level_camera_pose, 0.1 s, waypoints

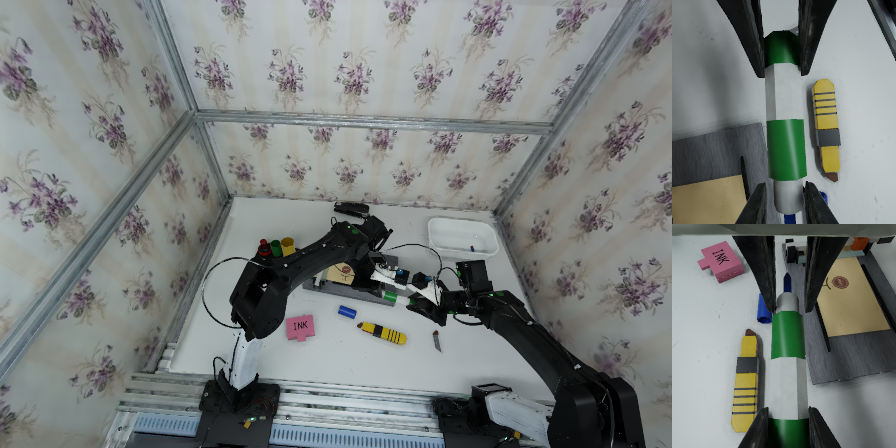R 223 751 354, -71 64 29, 37 -1 93, 24. L 133 744 389, 48 86 -19, -40 2 -92, 26. Camera 889, 1 76 65, 100 -1 0
R556688339429564529537499593024 L533686347548586481460502408026

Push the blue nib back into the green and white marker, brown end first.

R556688338430565528537500593013 L529684349544588483463501407026
